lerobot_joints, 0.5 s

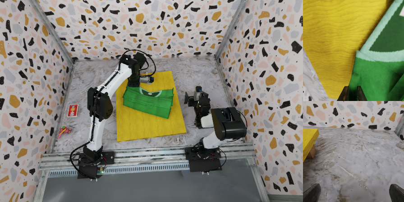R joints 2 88 11 61 3 -3, 358 -300 93, 96 -2 -27, 0 -100 6, 95. L joints -32 128 124 -75 -9 62, 419 75 138, 25 2 -97, -97 6 -25, 12. Camera -172 8 960, 49 -3 -87, -6 -100 1
{"right_j1.pos": 1.7, "right_j2.pos": 88.3, "right_j3.pos": 11.3, "right_j4.pos": 61.1, "right_j5.pos": 2.7, "right_j6.pos": -2.6, "right_grip.pos": 100, "left_j1.pos": -31.8, "left_j2.pos": 127.7, "left_j3.pos": 124.1, "left_j4.pos": -75.2, "left_j5.pos": -9.3, "left_j6.pos": 62.4, "left_grip.pos": 13}

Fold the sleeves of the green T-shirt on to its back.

{"right_j1.pos": 1.7, "right_j2.pos": 88.3, "right_j3.pos": 11.3, "right_j4.pos": 61.1, "right_j5.pos": 2.7, "right_j6.pos": -2.6, "right_grip.pos": 100, "left_j1.pos": -31.7, "left_j2.pos": 120.1, "left_j3.pos": 130.5, "left_j4.pos": -78.2, "left_j5.pos": -7.1, "left_j6.pos": 72.8, "left_grip.pos": 0}
